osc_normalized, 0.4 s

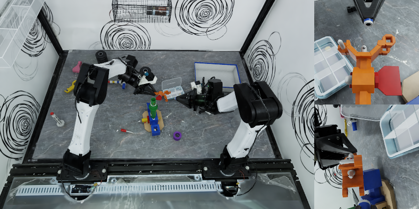R 326 -122 84, 33 88 -33, -13 -30 -94, 11. L 376 2 68, -28 -83 -48, -94 33 -2, 13. Camera -196 20 860, 53 -4 -85, -3 -100 3

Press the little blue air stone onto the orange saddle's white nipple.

[0.030, 0.057, -0.029, 0.004, 0.014, -0.008, 1.00, 0.000, 0.000, 0.000, 0.000, 0.000, 0.000, 1.00]
